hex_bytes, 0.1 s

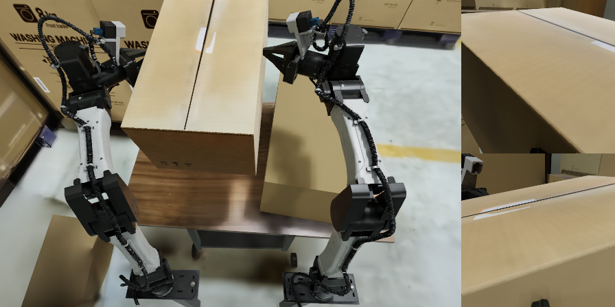R 79 418 576, -90 -1 44, 44 -1 90, 0. L -221 438 607, 77 -1 64, 64 -5 -77, 0. Camera 891, -2 83 55, 100 2 0

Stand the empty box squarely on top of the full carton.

8118227B780B805803FFF8188308427C180B803FFF
